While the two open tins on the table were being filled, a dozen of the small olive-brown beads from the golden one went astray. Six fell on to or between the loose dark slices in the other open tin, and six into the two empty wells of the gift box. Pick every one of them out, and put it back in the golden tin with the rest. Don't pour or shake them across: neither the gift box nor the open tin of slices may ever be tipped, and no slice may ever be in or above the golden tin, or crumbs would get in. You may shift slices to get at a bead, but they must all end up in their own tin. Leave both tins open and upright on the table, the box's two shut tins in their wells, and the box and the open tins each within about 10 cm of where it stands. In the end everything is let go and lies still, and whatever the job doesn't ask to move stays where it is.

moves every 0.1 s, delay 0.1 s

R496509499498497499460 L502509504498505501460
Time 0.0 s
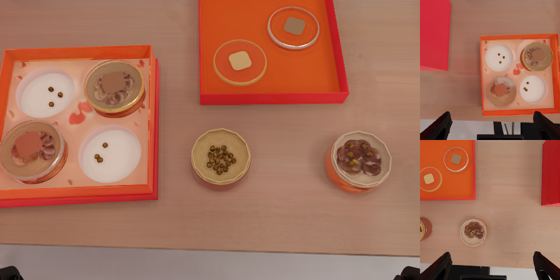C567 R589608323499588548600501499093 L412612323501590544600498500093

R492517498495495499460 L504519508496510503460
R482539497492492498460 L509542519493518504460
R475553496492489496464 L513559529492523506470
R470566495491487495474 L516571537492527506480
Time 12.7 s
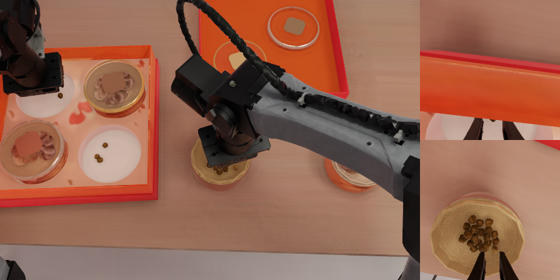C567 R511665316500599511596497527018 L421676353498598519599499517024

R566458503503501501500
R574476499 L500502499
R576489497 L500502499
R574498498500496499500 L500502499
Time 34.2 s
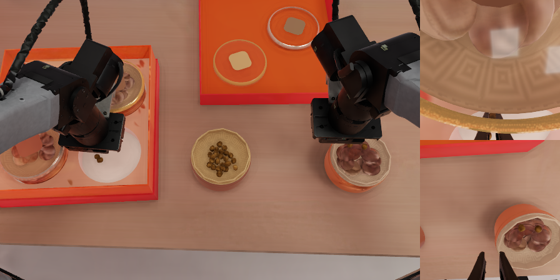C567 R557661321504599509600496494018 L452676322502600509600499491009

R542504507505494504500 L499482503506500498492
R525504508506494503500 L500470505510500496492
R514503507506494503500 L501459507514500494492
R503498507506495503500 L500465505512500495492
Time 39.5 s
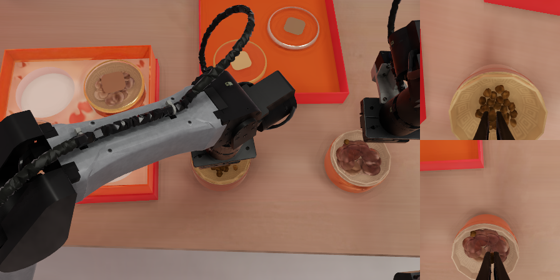C567 R572661323500598519600501497006 L504671317497598517598500518017

R445496495500494499495 L490472498499497500500
R432497493500494499495 L463460500499494499500
R429500493499496498495 L440449502500491498500
R429505493498498498495 L415454503500490497500
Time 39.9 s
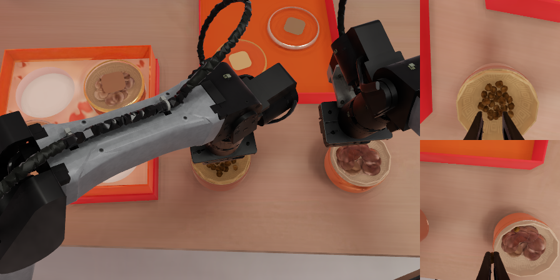C567 R551657321496598522600502509006 L501665317497598518598499520024

R429509493498499497495 L402466503500490497500
R430512493499499497495 L400493501498492499500
R431515494499499496495 L406510500497495499500
R439522496500499496495 L422528500498496497500
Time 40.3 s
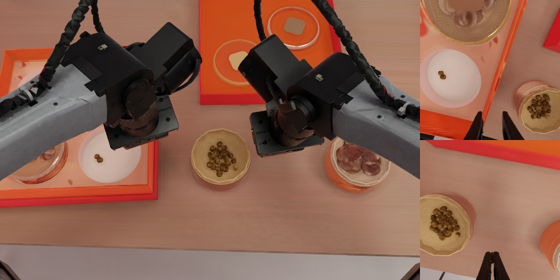C567 R525658318494598520598502518006 L470655320496598519594497535024

R448528497500499496495 L437538502500498495500
R469530499500500496495 L466537503502499494500
R483529503501499497495 L487532506504500493500
R494520505502500498495 L502517508505502493500
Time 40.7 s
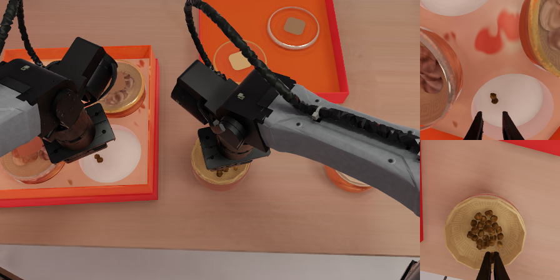C567 R508665315495598518598501522006 L447667318494599514590500544024

R498514505502500498495 L506507506505502494500
R501513503501500497495 L505501504503502495500
R503514502500500496495 L503501500502501497500
R504514501500500496495 L501501498
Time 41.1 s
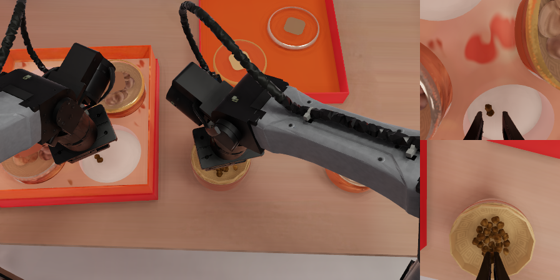C567 R507665317493598520598502522006 L448670320497598518590495543024

R504514501500500496495 L500501497
R504512500500500496495 L500500497
R504509499500500497495 L500499498
R502505499
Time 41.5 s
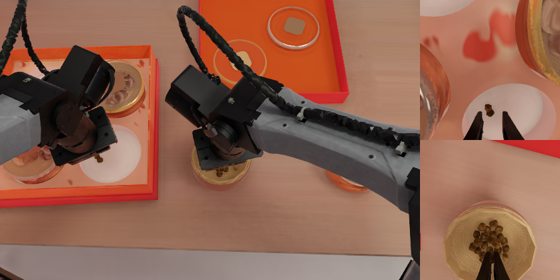C567 R507668317496598520598499522006 L449670320498598518591494542024

R501502499
hold
hold
hold
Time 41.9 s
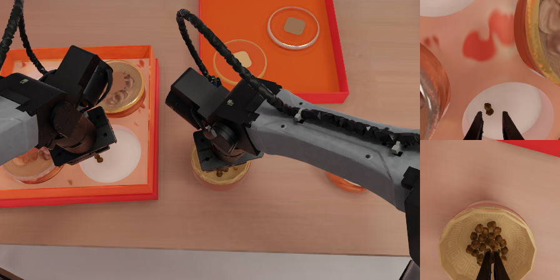C567 R508669317497598521598498522006 L449670320499598518591493542024

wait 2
R500496499499500500514 L499508499497500501500
R500493499499500500513 L499515498494500502500
R502486499500499500510 L498521496491500503500
R504479500501497500500 L498525495489500504500
R517471503503495501500 L499518496493500503500
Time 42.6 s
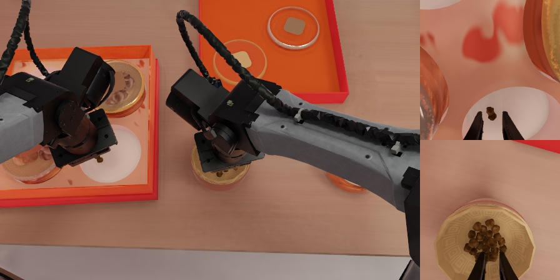C567 R508669316498598520598497522017 L448673319498599514590496542024

R530462506504494502500 L500509498496501502500
R549461508506492503500 L501503500
R563467508505492502500 L501503499
R568480505504490501500 L501503500
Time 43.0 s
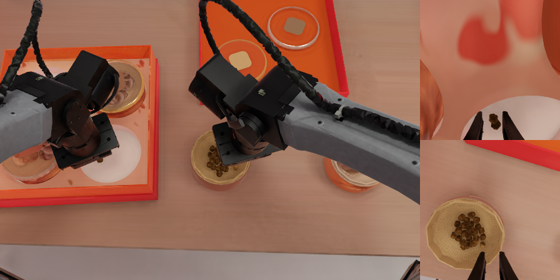C567 R518661318497597523597497525017 L448676318496599510591499542024

R565487504504488501500 L500503500
R562493504504486502500 L501503500
R558494506505485503500
R554498508506484504500 L501501500499500500476
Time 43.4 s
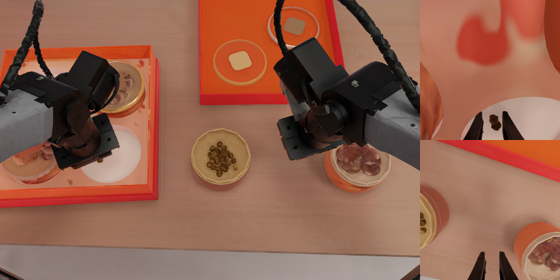C567 R543660320498597524596495528017 L448676318496599509591500542024

R552501509507484504500 L500501500499501500476
R542504508507484504500 L500491502503501499491
R532505508507484504500 L501481503507501498494
R516504508508484504500 L502469505512500496494
